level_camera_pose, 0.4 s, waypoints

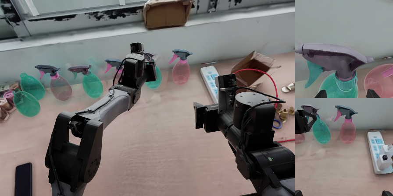R 166 470 337, -14 44 89, 99 1 16, 91. L -19 561 597, 27 34 90, 94 -28 -18, 49. Camera 713, -3 79 61, 100 4 0
R542618334486544589599501516091 L495640399527534590594472482049

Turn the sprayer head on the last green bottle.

R542618334486544589599501516092 L496642402527531591593469483049
